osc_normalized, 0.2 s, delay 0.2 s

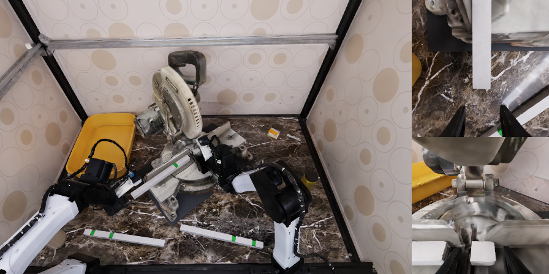R 435 -34 107, 73 60 -33, 63 -77 0, 48. L 227 227 122, 33 -20 -92, -75 -65 -13, 42. Camera -129 -65 882, 64 0 -77, -1 -100 -1

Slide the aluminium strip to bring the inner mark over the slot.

[0.000, 0.000, 0.000, 0.000, 0.000, 0.000, 0.01, 0.018, -0.028, -0.004, -0.010, 0.007, -0.012, 1.00]
